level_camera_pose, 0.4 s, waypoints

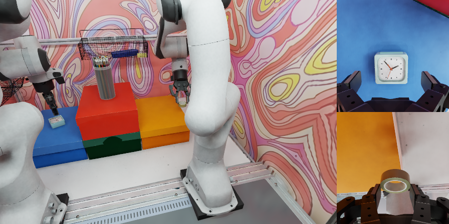R 73 457 877, 7 78 -62, 99 0 11, 41. L -542 448 764, 2 100 2, 62 0 -78, 85. Camera 644, 0 52 86, 100 0 0
R518614469507578438599500511041 L365612441502600502562500422085

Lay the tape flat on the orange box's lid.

R502614472501579439600500502019
